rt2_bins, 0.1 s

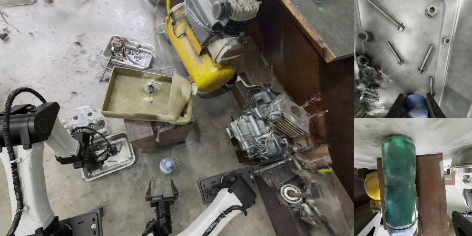R 56 -44 123, 91 -15 -39, 17 98 3, 94. L 234 221 49, -1 -15 -99, -99 -16 4, 29. Camera 88 -22 928, 30 -20 -93, -25 -96 13

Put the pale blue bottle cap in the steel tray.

0 128 128 128 128 128 128 0 128 128 124 128 128 128 255
